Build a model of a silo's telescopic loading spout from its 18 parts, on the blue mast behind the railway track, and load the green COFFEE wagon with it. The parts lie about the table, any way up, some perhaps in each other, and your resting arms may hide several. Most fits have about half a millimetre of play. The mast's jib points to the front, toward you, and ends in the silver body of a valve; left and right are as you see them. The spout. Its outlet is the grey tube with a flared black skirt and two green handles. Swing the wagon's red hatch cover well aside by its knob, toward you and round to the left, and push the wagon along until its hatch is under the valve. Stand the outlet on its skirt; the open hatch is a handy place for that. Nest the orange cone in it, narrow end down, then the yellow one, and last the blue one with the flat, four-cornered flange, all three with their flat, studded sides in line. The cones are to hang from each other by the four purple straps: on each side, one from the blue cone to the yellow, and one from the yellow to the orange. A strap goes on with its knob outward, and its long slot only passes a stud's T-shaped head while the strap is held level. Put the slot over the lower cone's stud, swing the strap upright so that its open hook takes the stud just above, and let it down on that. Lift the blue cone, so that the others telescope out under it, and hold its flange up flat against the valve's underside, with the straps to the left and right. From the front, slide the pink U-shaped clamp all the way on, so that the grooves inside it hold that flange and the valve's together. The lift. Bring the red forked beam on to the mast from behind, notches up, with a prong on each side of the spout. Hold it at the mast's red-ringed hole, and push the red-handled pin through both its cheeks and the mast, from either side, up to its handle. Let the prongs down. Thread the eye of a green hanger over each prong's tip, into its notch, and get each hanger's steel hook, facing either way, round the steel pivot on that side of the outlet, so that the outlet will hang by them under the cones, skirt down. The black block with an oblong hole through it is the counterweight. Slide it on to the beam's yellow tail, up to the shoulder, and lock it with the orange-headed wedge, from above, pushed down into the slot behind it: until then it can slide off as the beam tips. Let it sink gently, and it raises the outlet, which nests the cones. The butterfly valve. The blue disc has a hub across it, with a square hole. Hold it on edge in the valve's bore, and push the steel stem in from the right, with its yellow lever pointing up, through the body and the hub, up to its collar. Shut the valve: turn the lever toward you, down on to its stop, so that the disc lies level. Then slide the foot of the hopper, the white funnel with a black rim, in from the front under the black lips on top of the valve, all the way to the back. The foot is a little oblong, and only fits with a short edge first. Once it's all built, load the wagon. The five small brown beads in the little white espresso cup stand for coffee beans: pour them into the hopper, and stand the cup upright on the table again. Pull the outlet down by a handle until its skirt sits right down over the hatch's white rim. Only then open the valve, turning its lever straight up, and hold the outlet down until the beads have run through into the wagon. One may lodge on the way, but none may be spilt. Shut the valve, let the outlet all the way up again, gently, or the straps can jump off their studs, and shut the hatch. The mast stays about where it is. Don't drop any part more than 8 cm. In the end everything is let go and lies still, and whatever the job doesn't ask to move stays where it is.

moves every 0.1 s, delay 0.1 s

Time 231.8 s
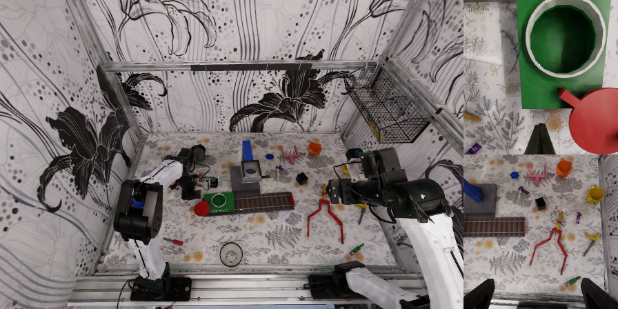C551 R584646340496583556600500507091 L464708370526597503508501400000

L504510498
L506509497
L508506498
L508505498
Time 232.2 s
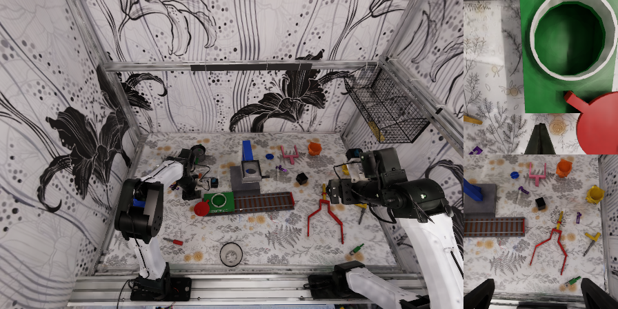C551 R584646340496583556600500507091 L464710371526596504508502400000

L510505497
L510504497
L507503498
L507503498
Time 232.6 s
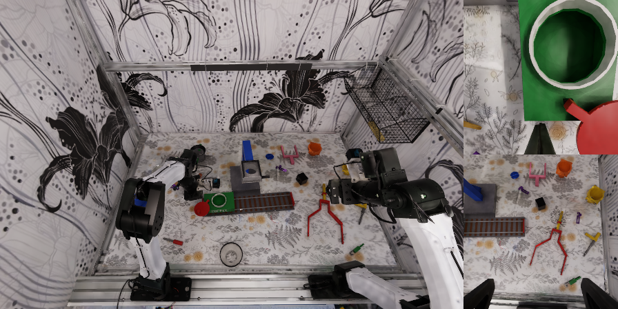C551 R584646340496583556600500507091 L466710371526596503508501400000

L506503498
L506503498
L506503498
L506503498
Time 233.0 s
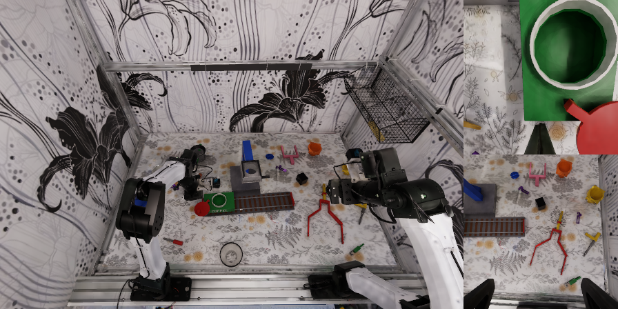C551 R584646340496583556600500507091 L466710371526596503509501400000

L505502498
L503501499
hold
hold
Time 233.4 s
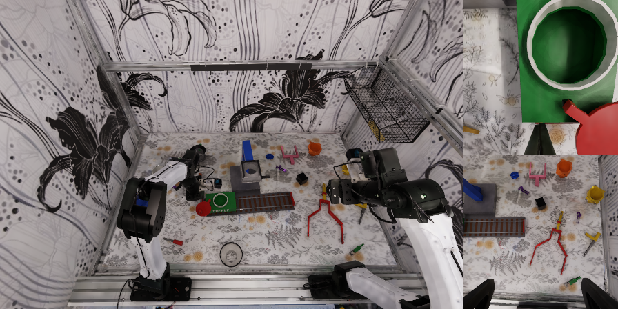C551 R584646340496583556600500507091 L467711370526597503508501400000

hold
L511500500
L521500501
L530499502
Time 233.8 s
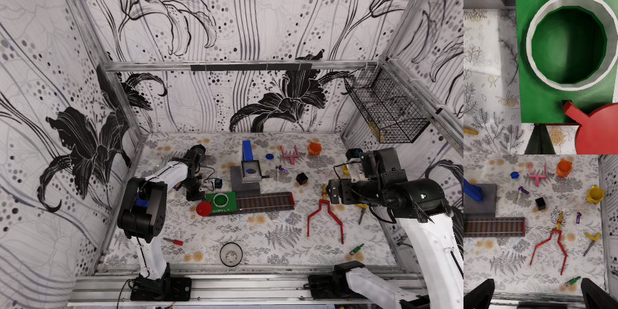C551 R584646340496583556600500507091 L469711370525597502509500400000

L534497505
L534495509
L533495509502498499500
L533495509502497499500
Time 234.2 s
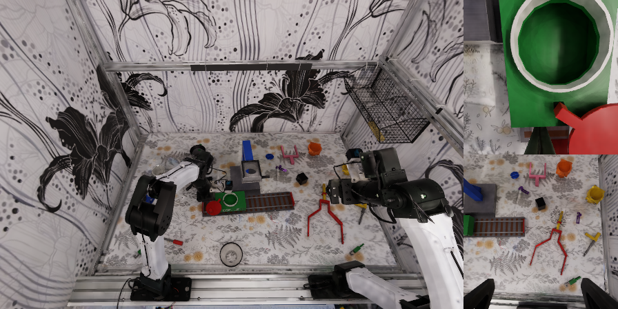C551 R584646340496583556600500507091 L479712369525597500507499400000

L530495509502497500500
L522495508
L518495508
L515495508
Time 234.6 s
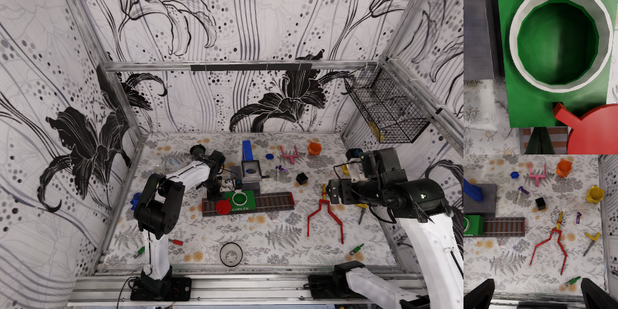C551 R584646340496583556600500507091 L488712370525597500507498400000

L514495508
L514495508
L512495508
L510495508
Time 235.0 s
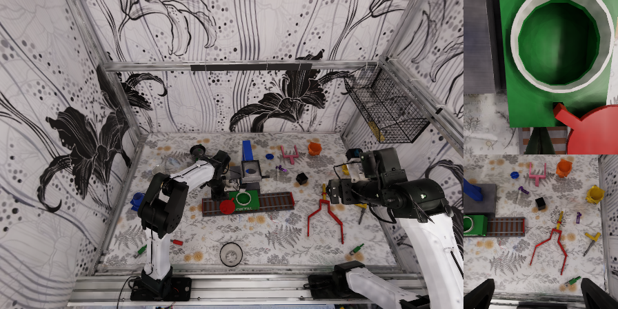C551 R584646340496583556600500507091 L492712370525597500508498400000

L510495508
L510495508
L510495508
L508495508
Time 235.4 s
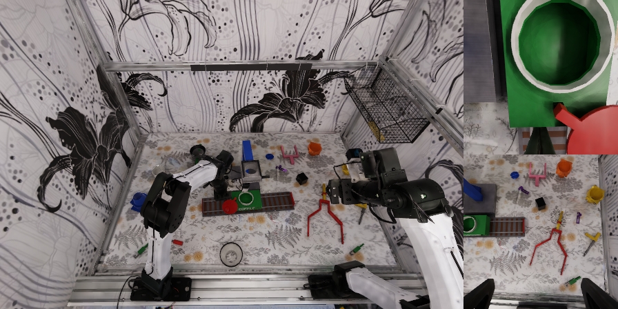C551 R584646340496583556600500507091 L495712370525597500509497400000

L505495508
L503495508
L502495508
L502495508
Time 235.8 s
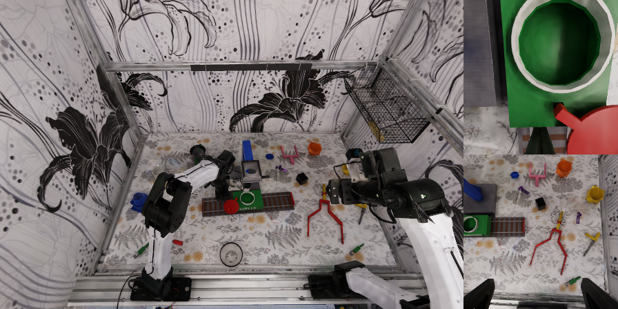C551 R584646340496583556600500507091 L496712370524597500509497400000

L502495508503500499500
L502495507503500499500
L502496506
L501498504
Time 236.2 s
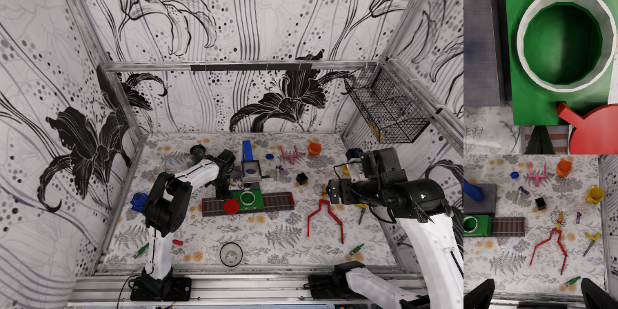C551 R584646340496583556600500507091 L496712371524597500509498400000

L501498504
L500499503
L501499503
L501499503
L500499502
hold
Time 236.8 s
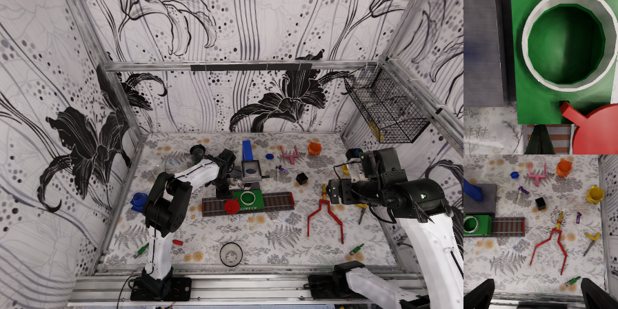C551 R584646340496583556600500507091 L497711372525597502509499400000

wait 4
L500499500
hold
hold
L497498499
L493497499
L490487498
L489477497
L486467496
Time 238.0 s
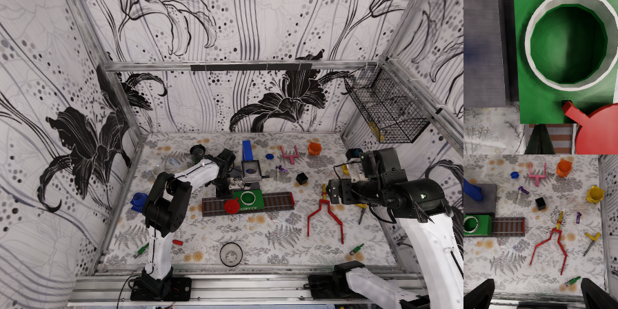C551 R584646340496583556600500507091 L497711373525597503509500400000

L485460495
L487469491
L488483488496501502500
L490495485494501502500
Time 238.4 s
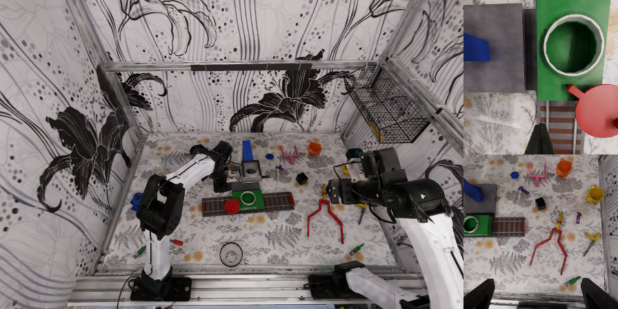C551 R584646340496583556600500507091 L495701375527596507509505400000

L490499487494500502500
L492498489495500502500
L492498490496500502500
L493498492497500501500
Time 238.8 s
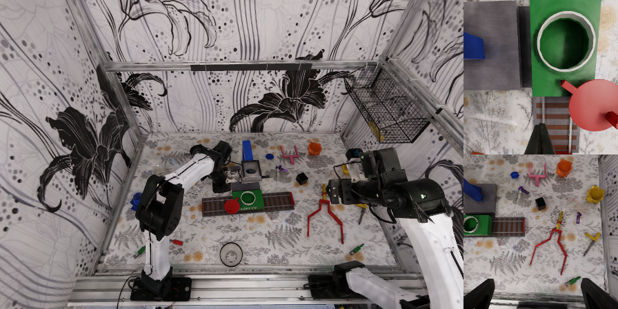C551 R584646340496583556600500507091 L494701373526596504508502400000

L495497494
L497497497
L499498497
L500501498
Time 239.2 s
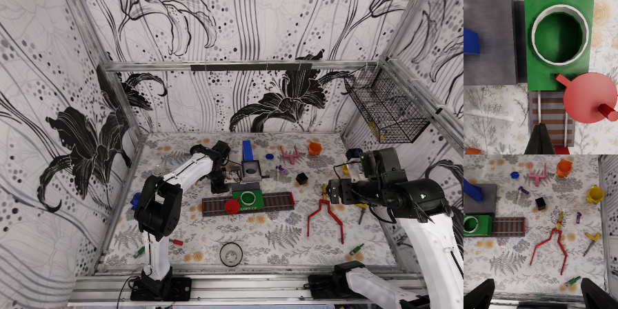C551 R584646340496583556600500507091 L493700372526597503508501400000

L500502499
L500503499
L500503499
L500503499
L500502499
hold
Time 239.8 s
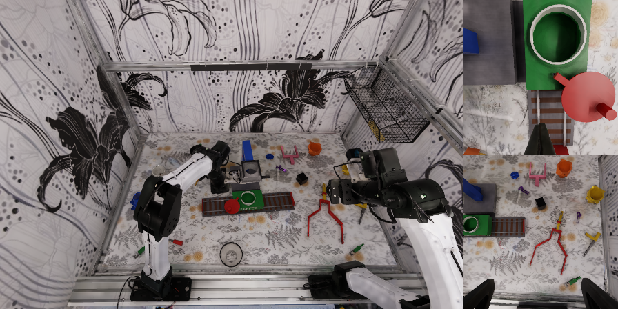C551 R584646340496583556600500507091 L493700372526597502508500400000

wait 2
L492508510502492499514
L483514520503485498508
L475517529505478496508
L473515536508475495500
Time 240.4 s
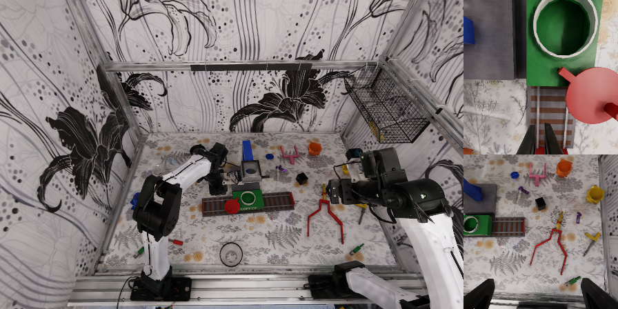C551 R584646340496583556600500507091 L489704373526597503515499401009

L476511538510474495508
L479506539512474495506
L479501540513473495507
L477499540514473496505
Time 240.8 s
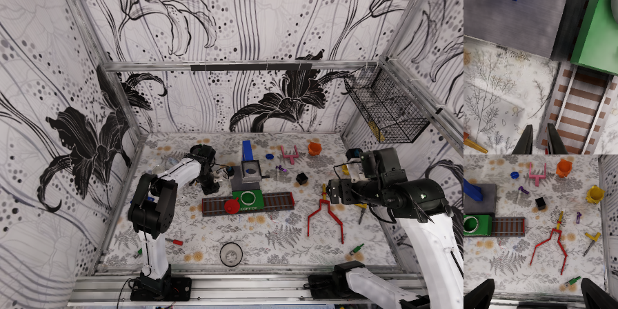C551 R584646340496583556600500507091 L480710380528595514538502408016

L476497540514472496507
L476496539514472496500
L476494539513472496506
L475492538513472496500
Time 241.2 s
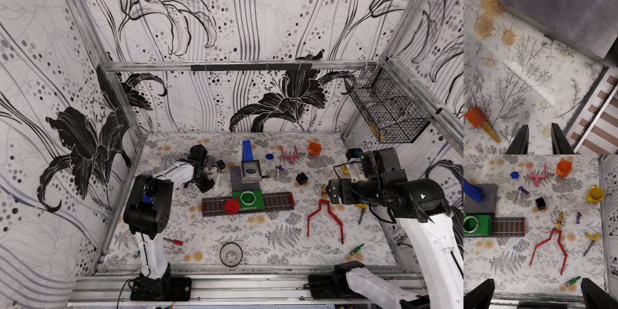C551 R584646340496583556600500507091 L473711388526592528560507420025

L475490537514471495505
L475489536514471495500
L476487535514471494506
L476484537515472493500
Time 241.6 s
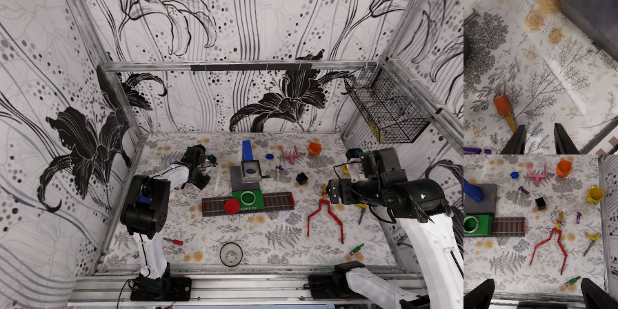C551 R584646340496583556600500507091 L467712394522588541578509438031

L476483537515472492505
L476483536515472492500
L477483537515472491500
L479485536515473491500
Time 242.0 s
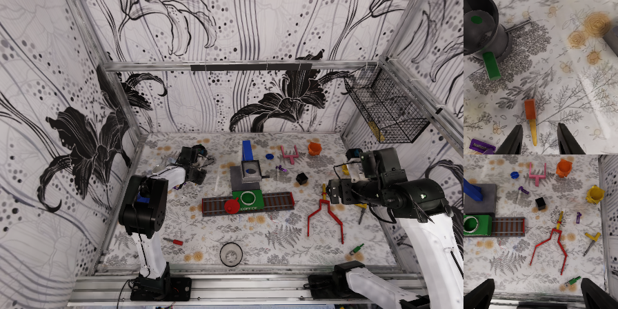C551 R584646340496583556600500507091 L461710401517583553591507459036

L482488530512478493500
L484494527510482495500
L486500524508485496500
L487504523507487497500
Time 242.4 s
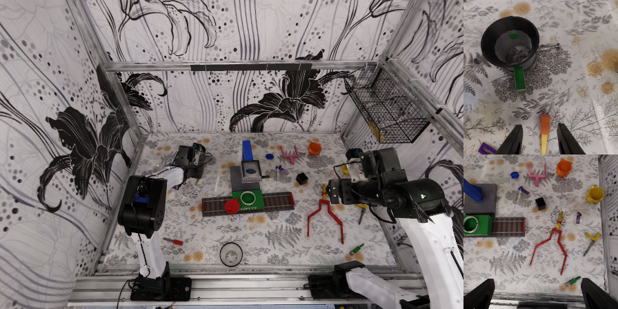C551 R584646340496583556600500507091 L458706407514576563597503476036

L487507521506488498500
L488506521505489499500
L488503521506490499500
L488502522506490499500
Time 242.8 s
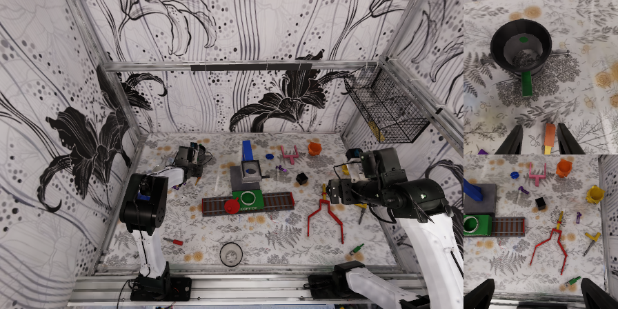C551 R584646340496583556600500507091 L456708410511575565599500483036

L489500523507490499500
L490498521506492499500
L492496519506493500500
L492494518506494501500
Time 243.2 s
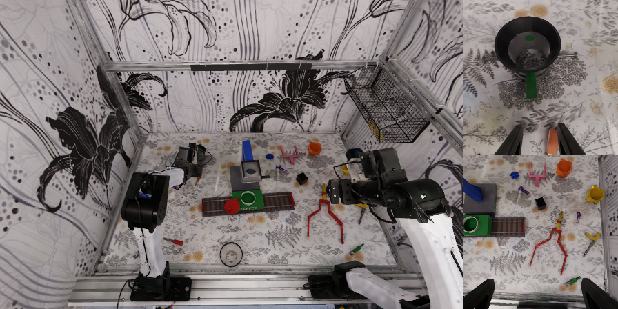C551 R584646340496583556600500507091 L455710411510574566599498487036

L493495517506495501500
L493495516505495501500
L493496516505495501500
L494497513504496501500
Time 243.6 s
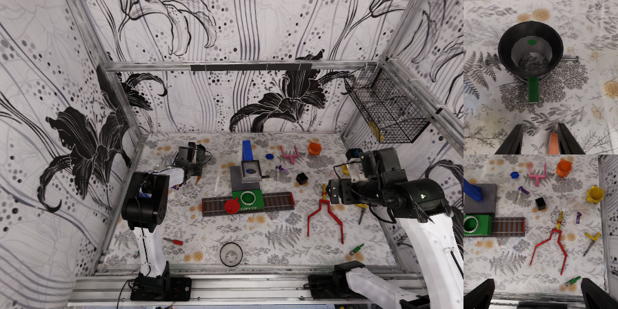C551 R584646340496583556600500507091 L455709413509573568599498489036

L495498508503497501500
L497499504
L499499502
hold
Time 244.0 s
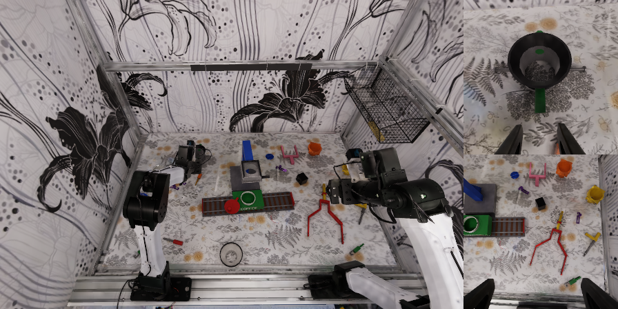C551 R584646340496583556600500507091 L453708415506571570600499492036

hold
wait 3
L501507505
L501512510
L502514513
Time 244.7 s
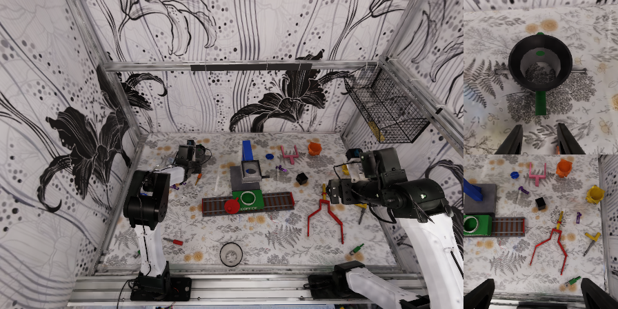C551 R584646340496583556600500507091 L453709417506571571600499493036

L501513511
L501506507
L501502507
L501502507
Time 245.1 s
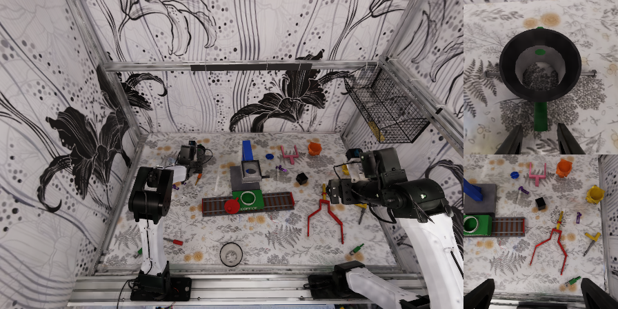C551 R584646340496583556600500507091 L454714419506572570600499493036

L501503508
L501506506
L501507506
L501505505
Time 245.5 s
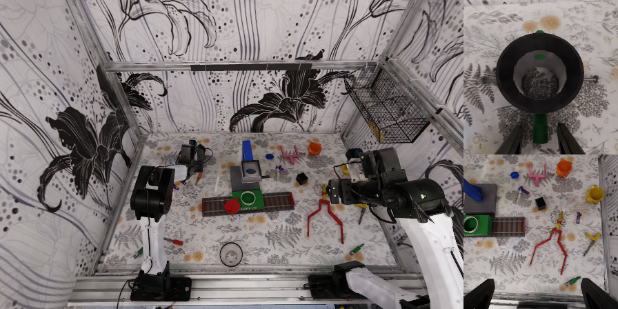C551 R584646340496583556600500507091 L454715422506571570600499493036

L500503504
hold
hold
hold
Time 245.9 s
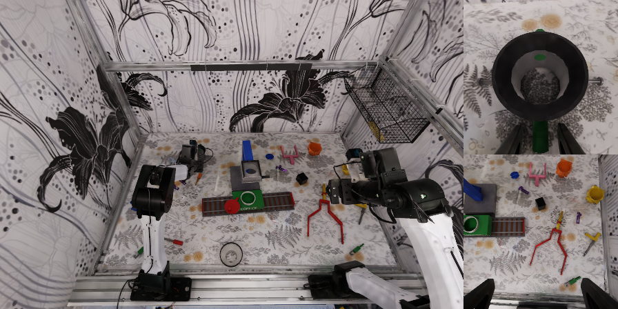C551 R584646340496583556600500507091 L454716423506571570600499493036

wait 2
L501500500501501500463
L501500500500501500463
L501501499500501500484
L501501499500501500486
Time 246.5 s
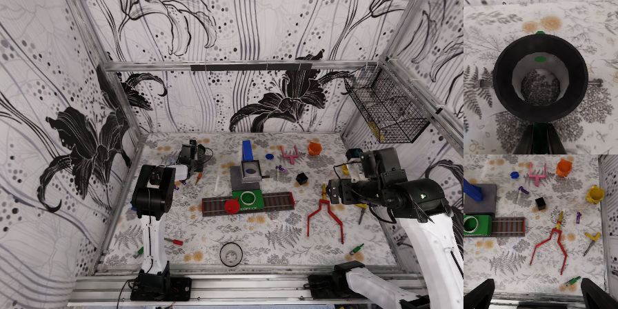C551 R584646340496583556600500507091 L454716423506570571600499493014

L501500499500501500486
L500501499500500500486
L500492499
L500484499
L500470499
L500456499
L500458498
L500461500
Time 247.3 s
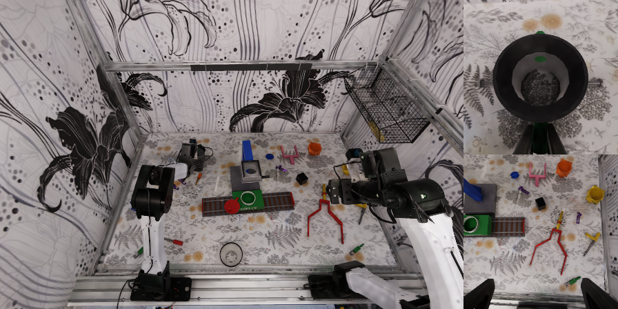C551 R584646340496583556600500507091 L454714422505573569600499493014

L500469501503500500490
L500477501
L500478502
L501476503504500500490
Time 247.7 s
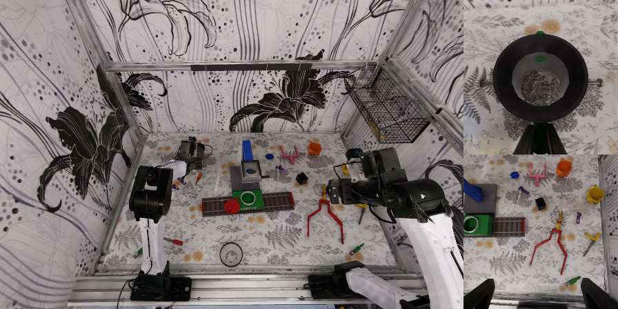C551 R584646340496583556600500507091 L454711422505573568600500493014

L501477504505500500490
L501480504504501500490
L501489503
hold
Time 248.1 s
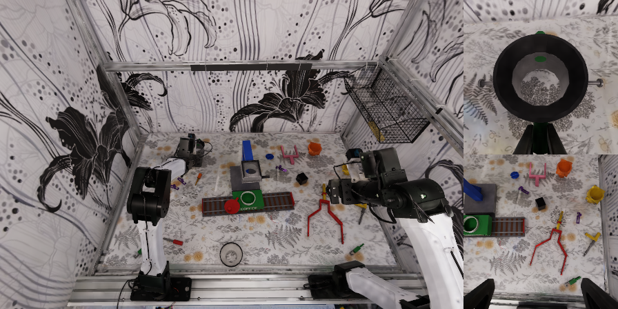C551 R584646340496583556600500507091 L454704423506571571600500492014

L500505498
L499506498
L499505498
L499505499
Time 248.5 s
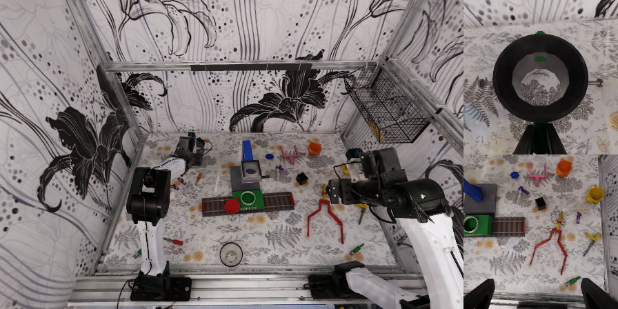C551 R584646340496583556600500507091 L454704423506570571600500492014

L500505499
L500505499
L500505499
L500505499
L500504499
R491499500498500505493 L503490494502503499490
R482499500496500511493 L506476490504507499490
R475498500495500515500 L508464486506510498490
R467495499493501519493 L511451482511515498490
R462494498491502522493 L513447478515519498490
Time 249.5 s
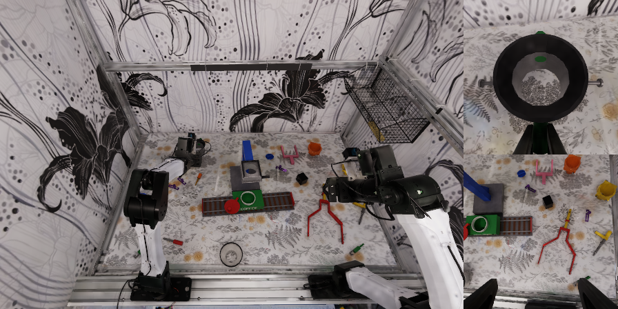C551 R579646341488584553599509507083 L455700420510569571599500487014

R471494496493502518495 L511462482512516498490
R470493495492503520492 L514467482514518498490
R466492494490503522493 L516469480516520499490
R459488494488502524490 L518467470518522499490
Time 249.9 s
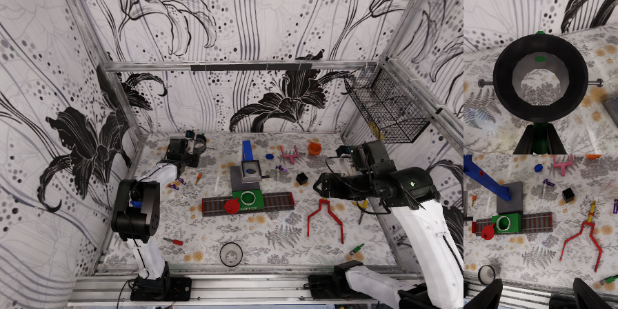C551 R570645341474585547596527504073 L457689414522561576596500472014

R456487494486502525493 L521458469522523499490
R457485493485502525490 L523452470525523499490
R458484491484502525494 L525453470526523500490
R470487492488502519500 L519464480520518500490
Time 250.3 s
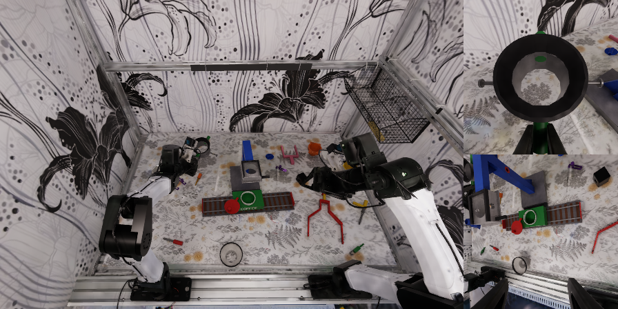C551 R558642340456582537588548498061 L461682403537550578589506454014

R471486491487501518494 L519468478520517500490
R469483492486501518494 L520469474521517500490
R473484493488500515500 L517475475517514500490
R472485492486499515493 L520470473519514501490
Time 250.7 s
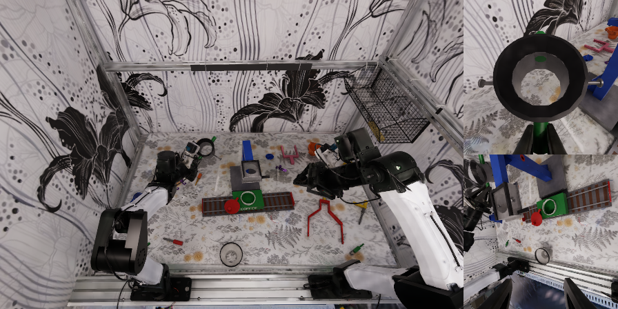C551 R549639339443577528578562489055 L465675395549538579581514443014

R472484490485499516493 L522466471522515501490
R475485490487499514500 L520473473518514501490
R474484488485499514494 L523472470519514501490
R473482488484498515494 L526472467520515501490
